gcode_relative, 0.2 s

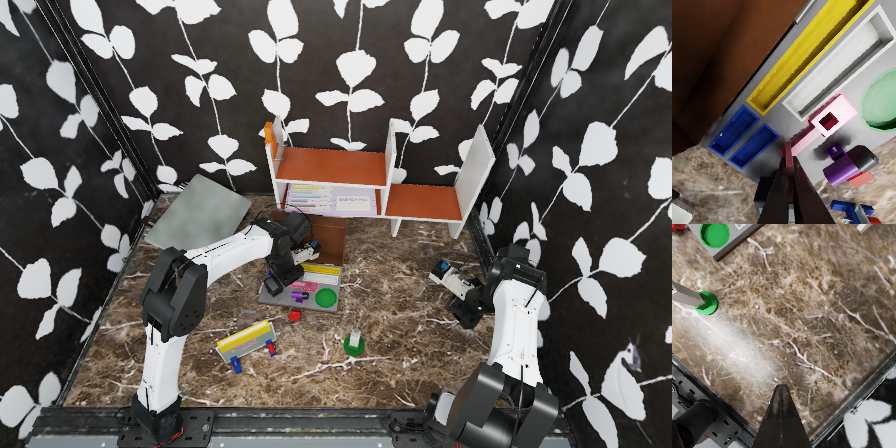R 228 -343 153, 29 29 -91, 71 -70 0, 0. L 367 58 49, 13 -7 -99, -79 -61 -6, 6. Camera -131 -64 882, 65 -1 -76, 0 -100 2

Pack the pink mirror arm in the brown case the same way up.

T2 G91 G1 X0.8 Y1.7 Z-3.1 A-2.0 B0.4 C0.1 S0.0
